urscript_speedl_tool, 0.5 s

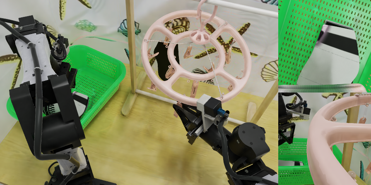R 111 544 402, -72 -14 68, 70 -12 71, 13. L -241 616 542, 6 95 31, 98 0 -20, 84. Camera 780, 1 77 63, 100 -1 0

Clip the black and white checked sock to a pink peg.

speedl(in_tool([-0.003, -0.013, 0.056, -0.47, -0.03, 0.04]), a=5) # right
rq_move(232) # right
speedl(in_tool([0.018, -0.002, -0.112, -0.02, 0.49, -0.19]), a=5) # left
rq_move(40) # left
